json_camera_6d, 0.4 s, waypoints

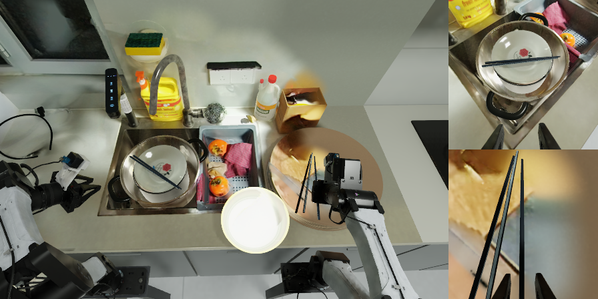R 313 129 812, 7 4 100, 99 11 -8, 25. L -379 102 731, 48 -10 87, 76 55 -36, 35. Camera 1059, 1 -54 -84
{"right": {"position": [0.313, 0.129, 0.812], "rotation": [0.113, -0.993, 0.034, 0.991, 0.110, -0.079], "gripper": 0.025}, "left": {"position": [-0.379, 0.102, 0.731], "rotation": [0.444, -0.831, -0.336, 0.756, 0.549, -0.357], "gripper": 0.035}}

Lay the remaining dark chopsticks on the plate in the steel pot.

{"right": {"position": [0.295, 0.115, 0.831], "rotation": [0.227, -0.974, -0.012, 0.965, 0.226, -0.136], "gripper": 0.069}, "left": {"position": [-0.379, 0.101, 0.731], "rotation": [0.444, -0.830, -0.336, 0.755, 0.549, -0.358], "gripper": 0.035}}
